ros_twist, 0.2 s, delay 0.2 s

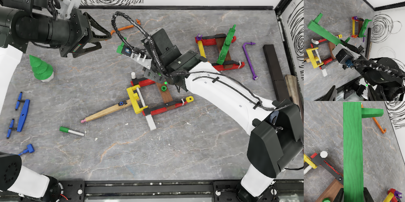R 395 -9 158, 55 27 -79, 82 -38 43, 24. L 352 116 342, 29 -70 -65, 11 -65 75, 41. Camera -7 5 853, 36 -2 -93, -1 -100 2

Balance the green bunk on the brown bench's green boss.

right_twist: {linear: {x: 0.000, y: 0.000, z: 0.000}, angular: {x: 0.00, y: 0.00, z: 0.00}}
right_gripper: {position: 0.013}
left_twist: {linear: {x: -0.182, y: 0.015, z: -0.061}, angular: {x: 0.52, y: -0.69, z: -0.99}}
left_gripper: {position: 0.042}
